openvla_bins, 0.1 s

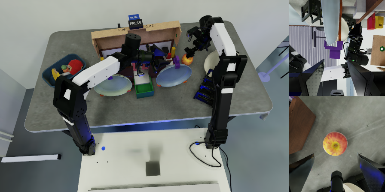R 287 -252 935, -14 27 95, 82 -51 27, 84. L 103 -173 736, 93 -1 36, -19 -86 48, 48. Camera 819, -1 -47 -88

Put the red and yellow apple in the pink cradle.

128 128 128 128 128 128 249 128 128 128 128 128 128 140
